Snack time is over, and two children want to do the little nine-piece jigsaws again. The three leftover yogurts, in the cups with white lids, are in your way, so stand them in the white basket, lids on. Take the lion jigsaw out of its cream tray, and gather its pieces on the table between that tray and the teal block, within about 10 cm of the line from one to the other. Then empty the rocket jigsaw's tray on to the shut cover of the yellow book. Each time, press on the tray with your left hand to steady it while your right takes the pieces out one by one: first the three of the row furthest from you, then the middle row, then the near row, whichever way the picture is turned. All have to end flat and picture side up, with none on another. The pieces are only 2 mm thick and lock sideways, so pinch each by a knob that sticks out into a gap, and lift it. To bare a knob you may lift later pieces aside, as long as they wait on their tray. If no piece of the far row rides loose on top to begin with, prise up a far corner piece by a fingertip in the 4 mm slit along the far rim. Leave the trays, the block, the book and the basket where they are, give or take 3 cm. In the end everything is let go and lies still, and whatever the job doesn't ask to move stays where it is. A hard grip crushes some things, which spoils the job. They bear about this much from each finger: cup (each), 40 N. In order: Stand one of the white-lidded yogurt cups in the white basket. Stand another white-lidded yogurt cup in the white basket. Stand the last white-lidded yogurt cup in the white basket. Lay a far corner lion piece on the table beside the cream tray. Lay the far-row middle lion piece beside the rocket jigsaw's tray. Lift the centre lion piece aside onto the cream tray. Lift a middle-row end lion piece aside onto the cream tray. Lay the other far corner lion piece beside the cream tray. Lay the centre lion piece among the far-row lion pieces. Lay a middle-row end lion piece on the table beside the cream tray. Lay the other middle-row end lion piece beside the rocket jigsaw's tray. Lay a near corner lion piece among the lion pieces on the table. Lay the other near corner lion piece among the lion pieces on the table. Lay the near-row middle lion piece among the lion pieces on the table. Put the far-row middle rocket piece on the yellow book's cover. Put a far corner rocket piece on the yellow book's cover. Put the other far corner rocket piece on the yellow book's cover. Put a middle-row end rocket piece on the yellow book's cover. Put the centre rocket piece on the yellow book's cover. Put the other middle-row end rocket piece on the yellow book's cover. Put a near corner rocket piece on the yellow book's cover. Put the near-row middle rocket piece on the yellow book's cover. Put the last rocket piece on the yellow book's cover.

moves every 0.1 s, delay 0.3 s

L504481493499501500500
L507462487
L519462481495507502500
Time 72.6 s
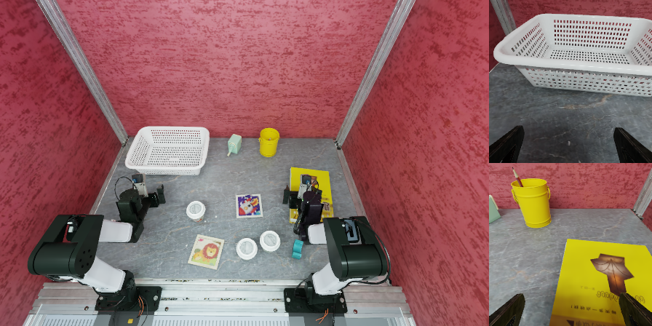C551 R556697377503534594600496498093 L404698377492535593600498509094

L529475479491512503500
L525501483487510503500
L527516480482512504500
L532514479482514504500
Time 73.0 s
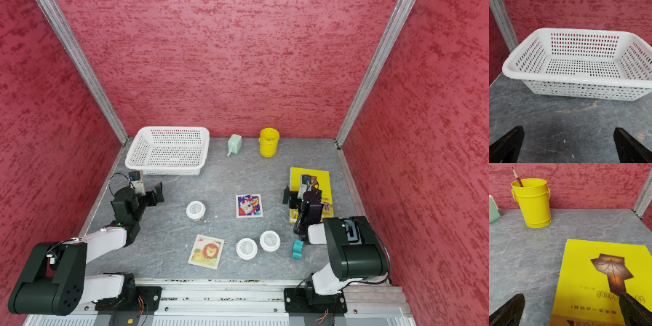C551 R556697377503534594600496498093 L409685373497533594600499504094

L529502483488513504500
L533495483490514503500
L534497480489515504500
L529497483490513503500
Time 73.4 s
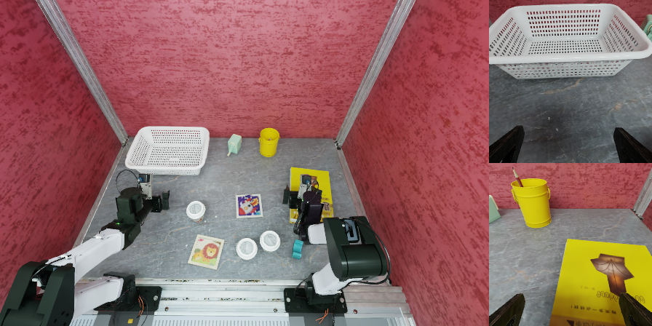C551 R556697377503534594600496498093 L418691366507549587600502491094

L532496481490514503500
L533497480489514503500
L529495482490512503500
L530494482490513503500
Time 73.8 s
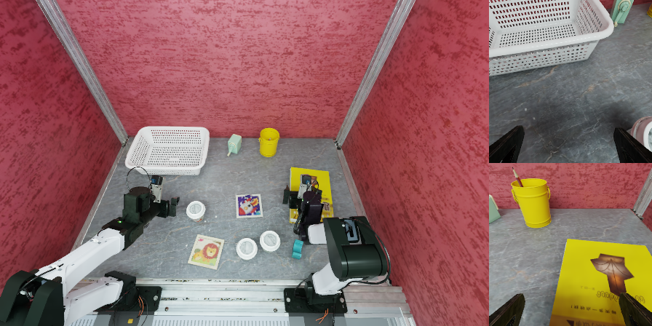C551 R556697377503534594600496498093 L428692360517559579597503477094

L528495482490512503500
L527497483491512502500
L519498487493509502500
L516499489494507501500
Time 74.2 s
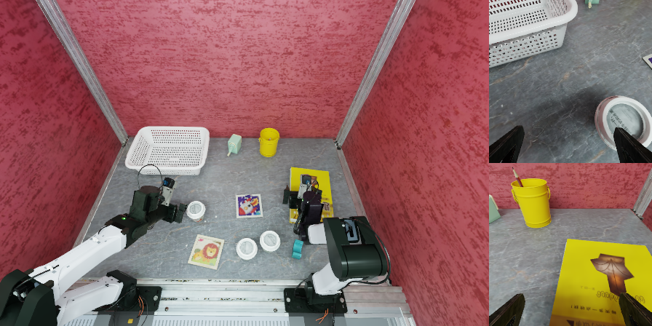C551 R556697377503534594600496498093 L438691355525568569593503463094

L515496491495506501500
L516494493495506500500
L515492495496506500500
L513493496497505500500
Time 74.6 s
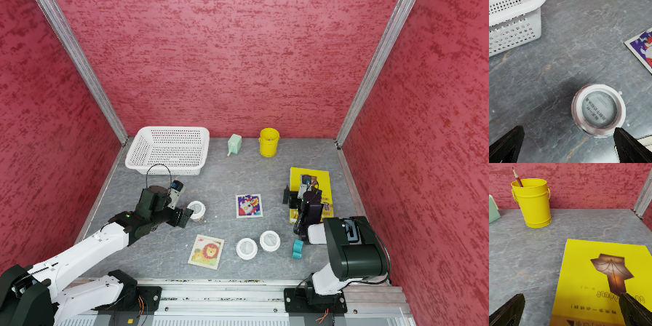C551 R556697377503534594600496498093 L443693350529574561589502455094

L512493496497504500500
L512493496497504499500
L511493497498504499500
L510492498498503499500
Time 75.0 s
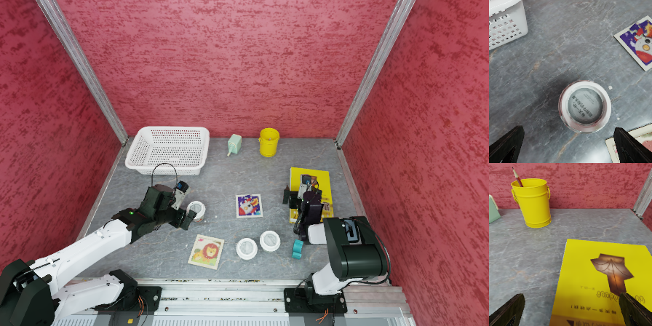C551 R556697377503534594600496498093 L447693348531577556587501451094

L508493498499502499500
L506492500
L504492502
L504491502
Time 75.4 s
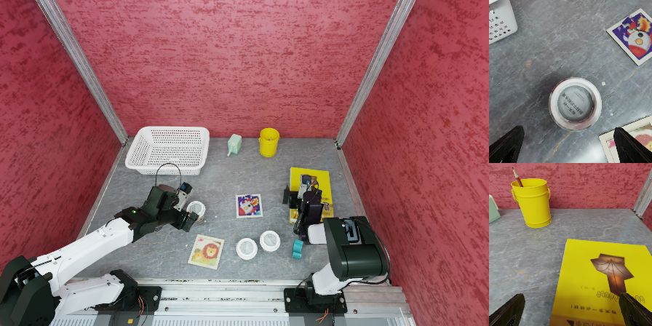C551 R556697377503534594600496498093 L449694346532578553585501448094

L504491503
L504492502
L502496501
hold
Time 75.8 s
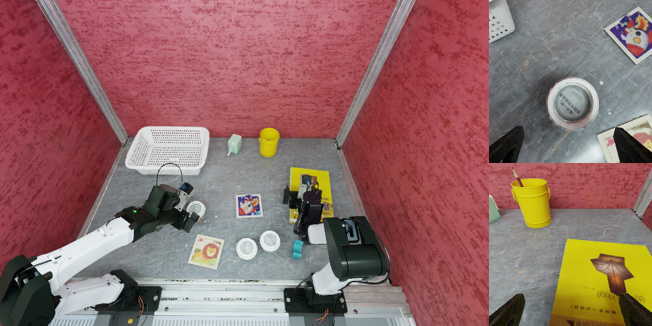C551 R556697377503534594600496498093 L449693347532578553585501447094

hold
hold
hold
hold
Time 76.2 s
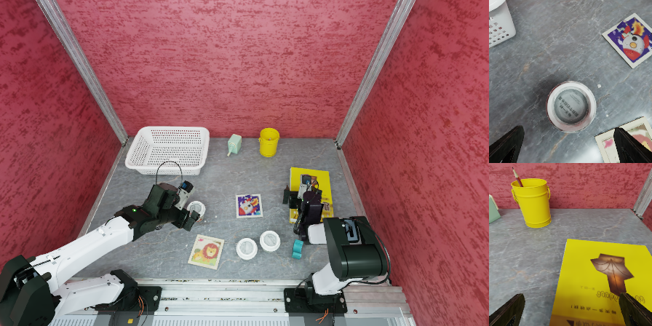C551 R556697377503534594600496498093 L450692347533578553585500447094

L506510508
L511518513
L512519515
L510517514
L508513513504500498500
L506515511503500498500
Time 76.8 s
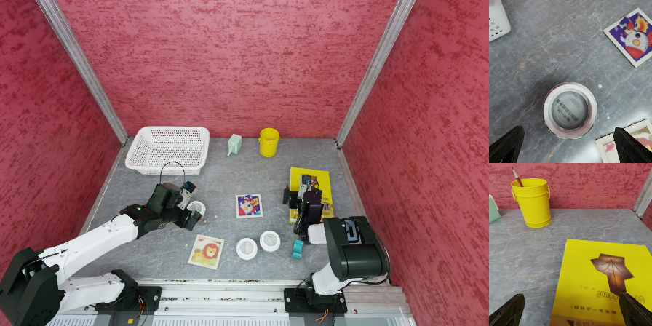C551 R556697377503534594600496498093 L452697349532580550585499447094

L503514506
L502514504
L502512503
L502514502
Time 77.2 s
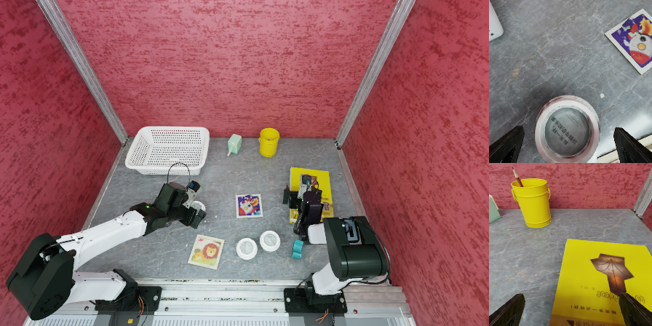C551 R556697377503534594600496498093 L454700352533579552585499447094

L501516501
L501515501
L500515502
L500512501
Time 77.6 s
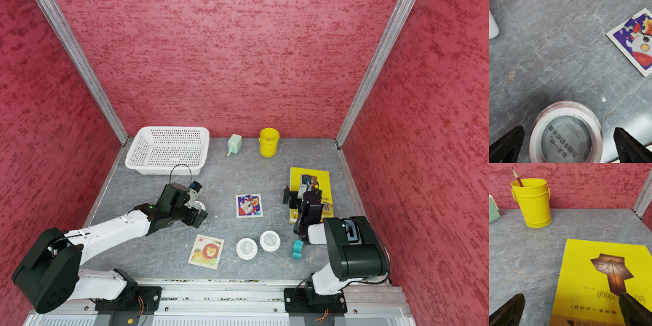C551 R556697377503534594600496498093 L455702353534578552585499447094

L500510500501500500495
L499507499501500499495
L498507499500500500494
L498507498500500500494
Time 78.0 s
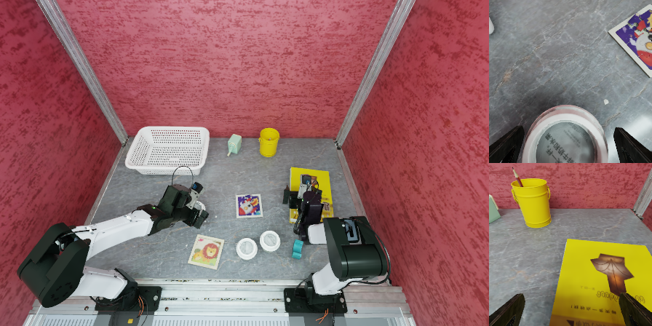C551 R556697377503534594600496498093 L456704354534578553585499447092

L499507497500501500494
L498507497500500500494
L499504499500500500494
L500501500500500500494
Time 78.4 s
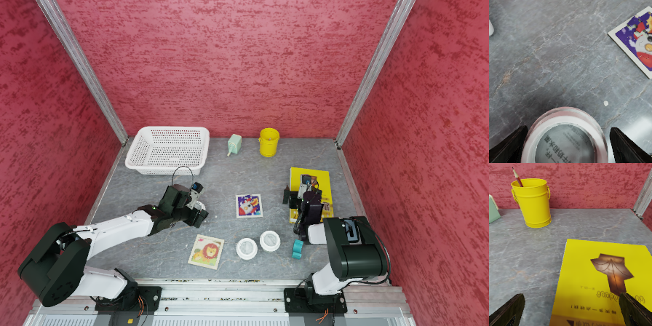C551 R556697377503534594600496498093 L456705354534577553585499447083

L500499501500500500494
L500499500500500500494
L500500500500500500494
L500500500500500500494
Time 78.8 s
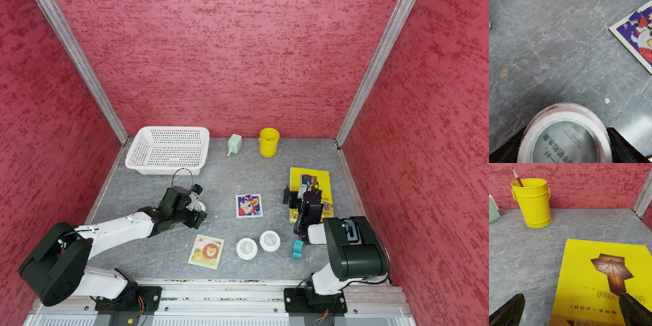C551 R556697377503534594600496498093 L455706353534578553585499447075

L500500500500500500494
L500500500500500500495
L500491501500500500495
L499482503500499500507
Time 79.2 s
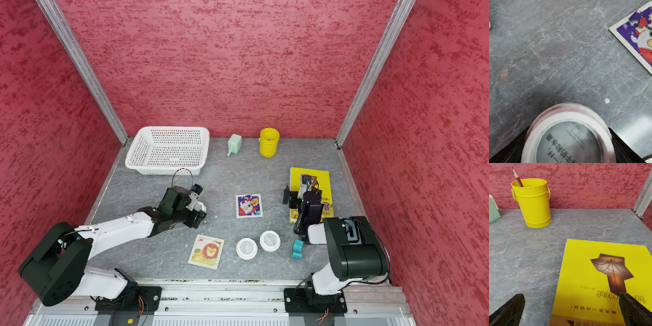C551 R556697377503534594600496498093 L455706353534578553585499447071

L494462512500497500500
L490442522501494500500
L487426532503492499500
L485422533503492499500
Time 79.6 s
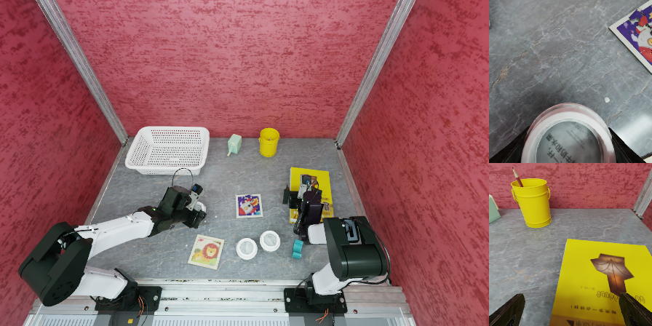C551 R556697377503534594600496498093 L455705353533580551585499447071

L479436534501491500500
L474450536498490502500
L473474537496491502500
L474491536496492503500
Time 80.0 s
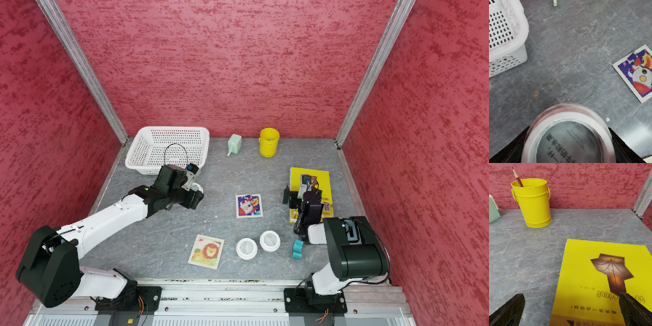C551 R556697377503534594600496498093 L453681366531575558589498455071

L476498534497493502500
L485496523499496501500
L486489528501496500500
L485486533503496500500
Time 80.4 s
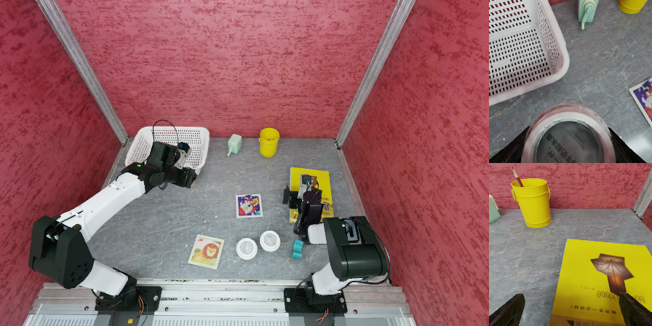C551 R556697377503534594600496498093 L444678379523579558594498466071

L481485543503494500500
L485488532503496500500
L485489530502496501500
L484489532502495501500
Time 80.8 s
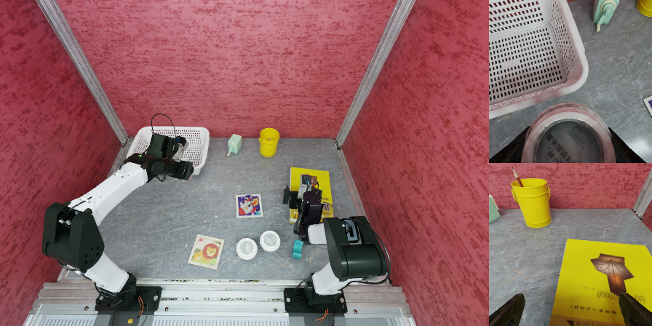C551 R556697377503534594600496498093 L440678389519579558596498471071

L481488542503494501500
L483489532503495500500
L481491530502495501500
L481490531502494501500
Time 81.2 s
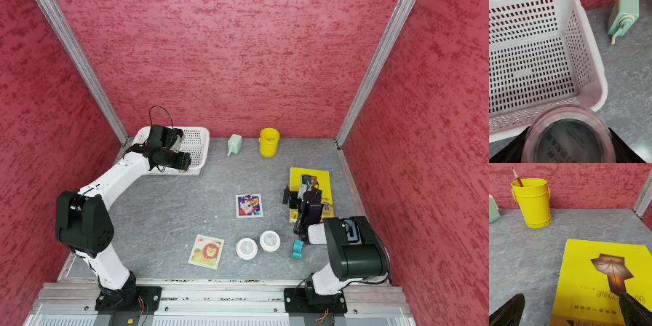C551 R556697377503534594600496498093 L436677399516579559597498476071

L479488541503493501500
L482490530502494501500
L480492529501493501500
L479493530500492501500
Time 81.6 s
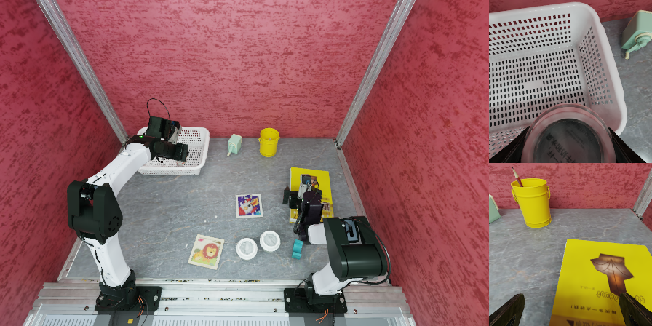C551 R556697377503534594600496498093 L432677410513579560598498481071

L476491540502491501500
L478493528501492501500
L477502524500492501500
L478509524499493501500
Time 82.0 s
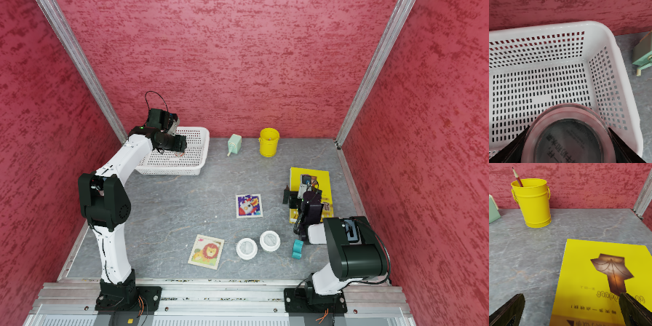C551 R556697377503534594600496498093 L428677421511578562599497486071

L477511533501493501500
L477521531501494501500
L478529525500495502500
L480531522500496502500
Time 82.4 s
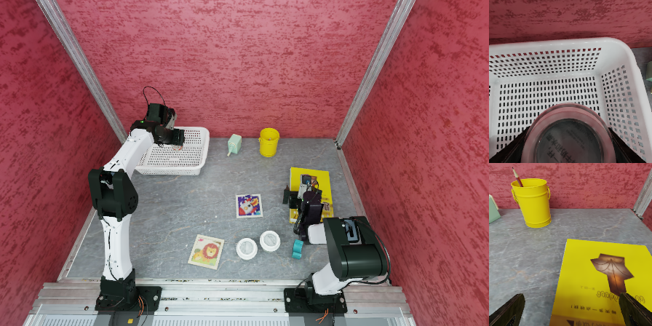C551 R556697377503534594600496498093 L424680430508578562600497491071

L486515519503497501500
L487510522506498501500
L487506522507498501500
L487507524507498501500
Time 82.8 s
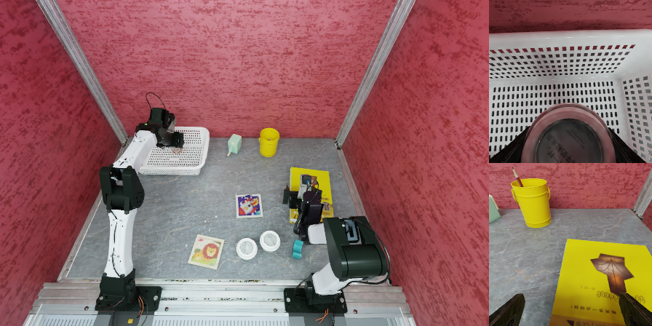C551 R556697377503534594600496498093 L419695435506582557600497494071

L487511522506499502500
L487509519505499502500
L489504515506499501500
L491498514506499501500
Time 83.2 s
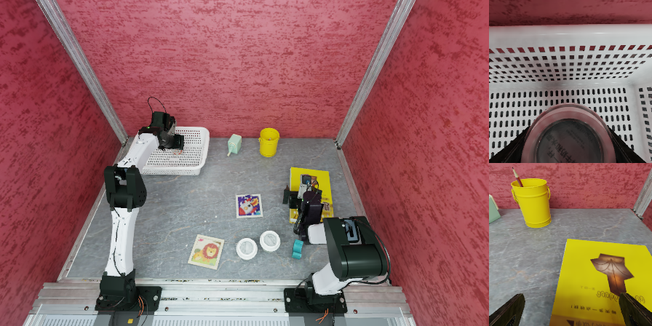C551 R556697377503534594600496498093 L417701439505581558600497495071

L492496513506500501500
L492500509504500501500
L492504508503500501500
L493505506503500501500
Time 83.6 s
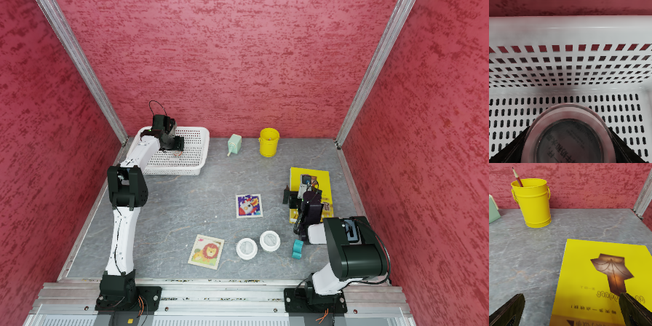C551 R556697377503534594600496498093 L417704441505580560600497496071

L493507505503500501500
L494506504
L494506501
L493506498
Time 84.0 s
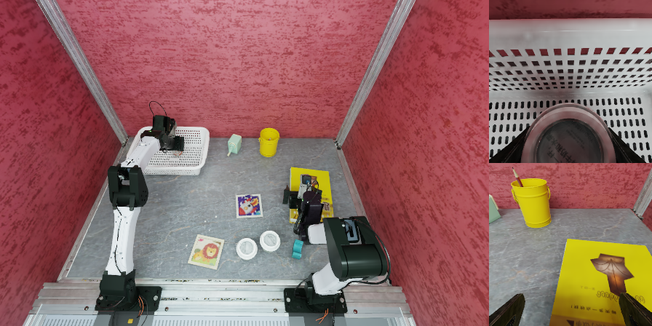C551 R556697377503534594600496498093 L416705443505578562600497496071

L493506497498500502518
L493506497498500502518
L493506497498500502511
L494504497
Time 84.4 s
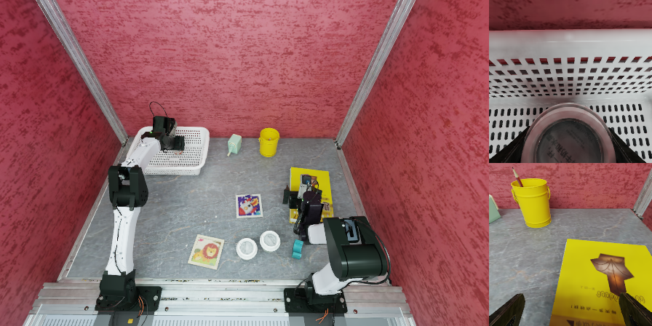C551 R556697377503534594600496498093 L416705444505577564600498495077

L495503498
L497501499
hold
hold
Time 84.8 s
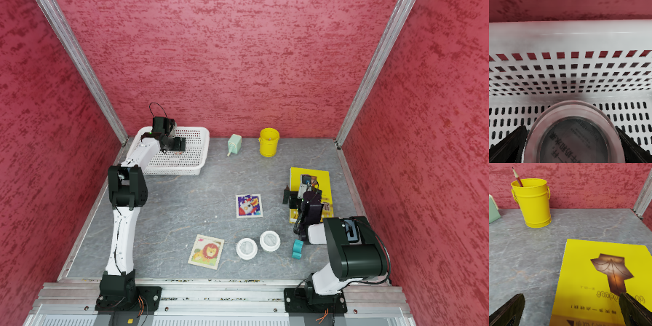C551 R556697377503534594600496498093 L415707443504578562600498495088

hold
hold
hold
L500498501
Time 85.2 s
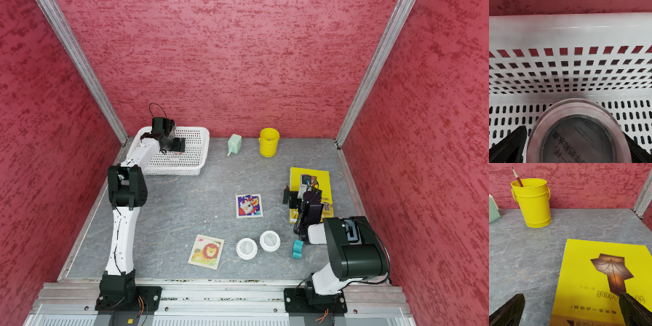C551 R556697377503534594600496498093 L415707443504578562600499495088

L500498501
L500498501
L500498501
L500498501
L500498501
L500498501
L500498501
L500476495
L500453489
L501433481
L502413477
L502422482504500499506
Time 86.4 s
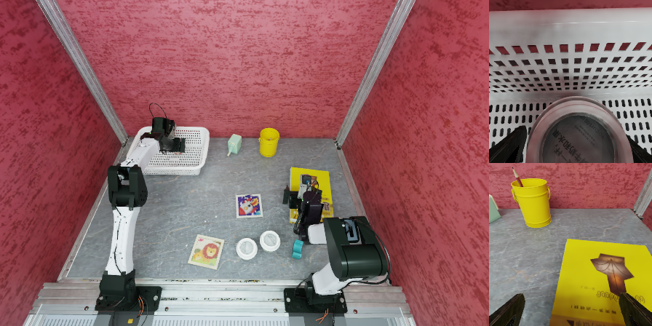C551 R556697377503534594600496498093 L415707441504580560600499495088

L510440475504503499506
L517466466500506499500
L524483458497509500500
L528487461500511500500
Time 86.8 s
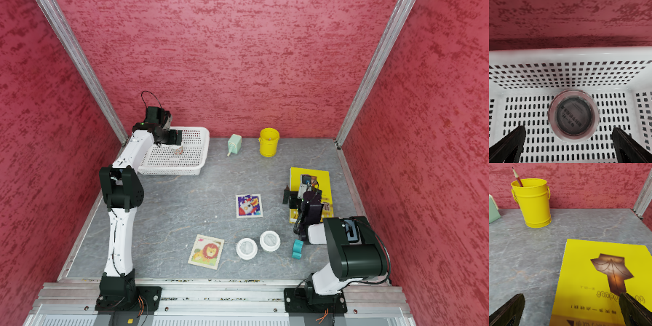C551 R556697377503534594600496498093 L415685438504577564600499495093

L535486463503513499500
L536486464505514498500
L527483478506511497500
L526484479506510497500
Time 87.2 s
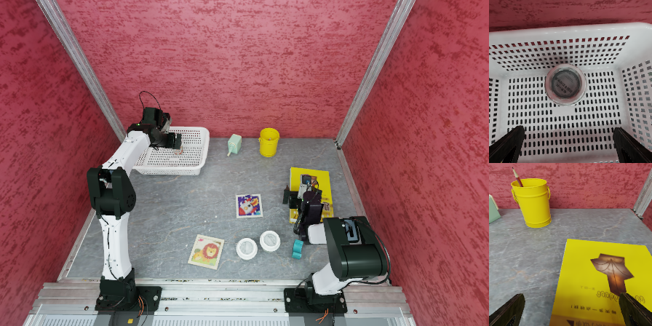C551 R556697377503534594600496498093 L419686423506582558599500489093

L529486476506511497500
L532491465504512498500
L526489474504510498500
L529486475505511497500
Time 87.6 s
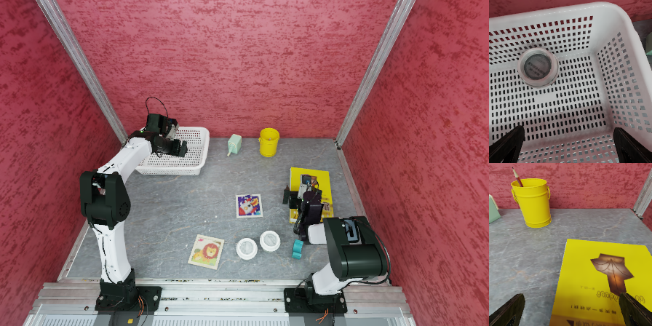C551 R556697377503534594600496498093 L426686415512581558598500479093

L529488473505512497500
L531493464503513497500
L525491473503510497500
L527490473504510497500
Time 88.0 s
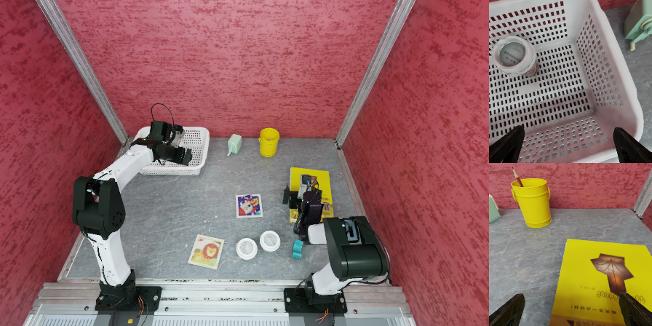C551 R556697377503534594600496498093 L434686406518580557595500470093

L529492470504511497500
L531495462503512497500
L525493471502510497500
L526492473503510497500
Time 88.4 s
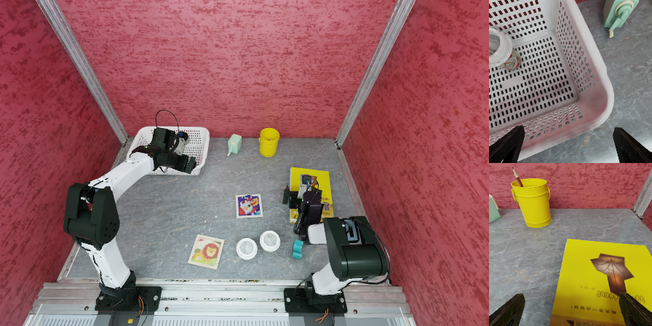C551 R556697377503534594600496498093 L440686397523580556593500462093

L527493470503511497500
L529498461502512497500
L524496469502510497500
L526494471502511497500
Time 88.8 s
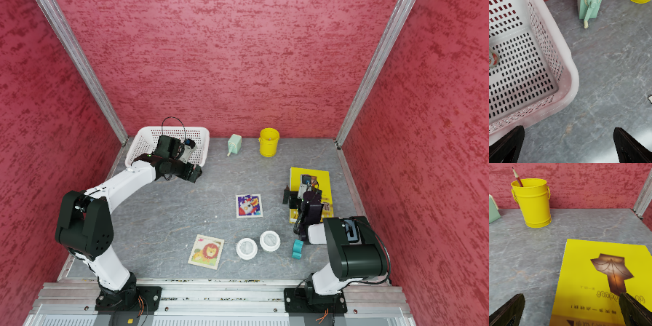C551 R556697377503534594600496498093 L447686388528580554589500454093

L526495469502511497500
L528498462501512497500
L522498469501509497500
L524496469501510497500
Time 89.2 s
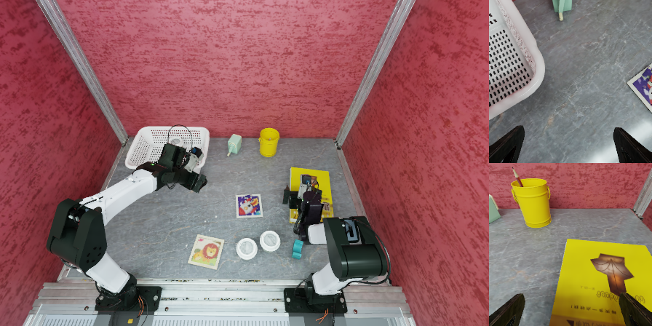C551 R556697377503534594600496498093 L454686378533579551584500446093

L525497468501510497500
L527500461501511497500
L522499468501509497500
L521498469501508497500
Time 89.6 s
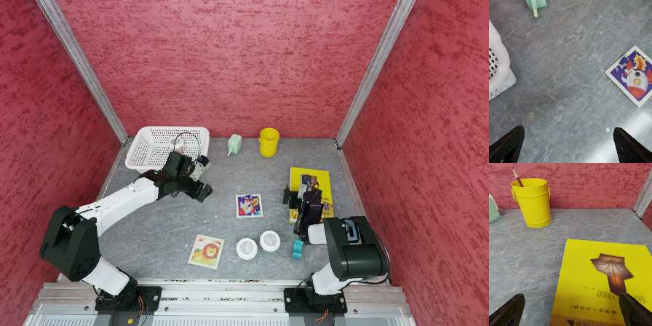C551 R556697377503534594600496498093 L461687369538579548578500438093

L523498469501508497500
L525500463501509497500
L520500470500507498500
L518500471500506498500
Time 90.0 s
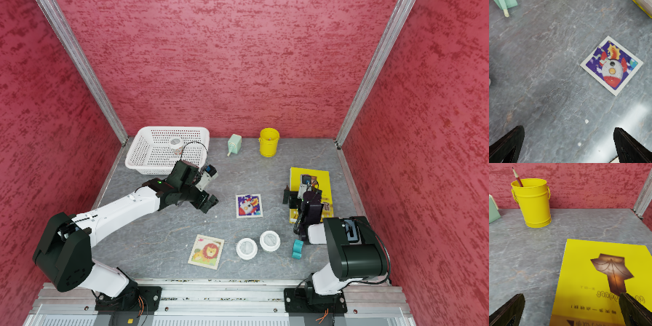C551 R556697377503534594600496498093 L468688359543579544571500430093

L519500470500506498500
L522501463500508498500
L518500470500506497500
L517499471500506497500
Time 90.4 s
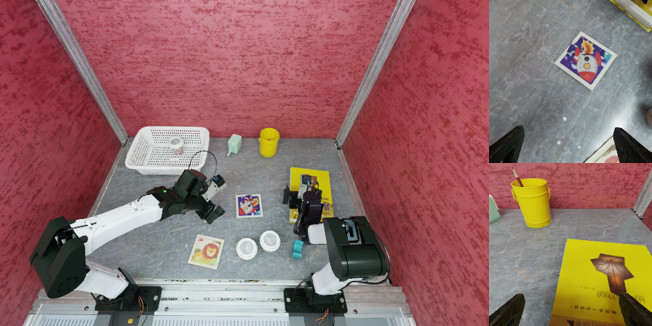C551 R556697377503534594600496498093 L475688350547579539564500423093

L519500469500506497500
L523501463500508498500
L518500470500506498500
L516500472500505498500
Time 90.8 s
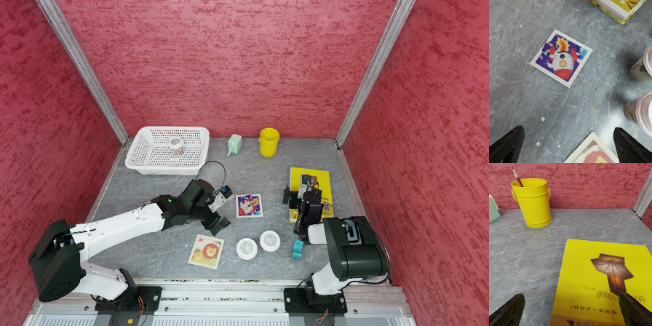C551 R556697377503534594600496498093 L482689340551579535557500418093

L517501471500505498500
L520503467499506498500
L517503471499506498500
L513504477499504498500
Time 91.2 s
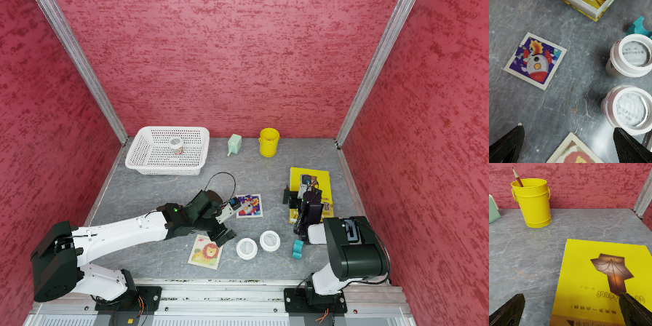C551 R556697377503534594600496498093 L489689331554579530549501413093

L511505481499503499500
L510507481498503499500
L510508481498503500500
L508508485
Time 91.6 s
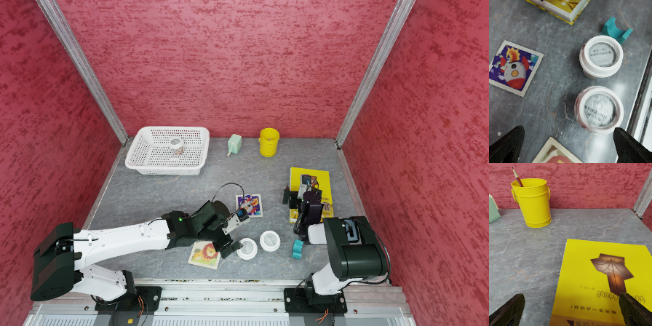C551 R556697377503534594600496498093 L495689323558577526542500409093

L506507488498501500500
L505506490
L505505490499501500500
L506505490
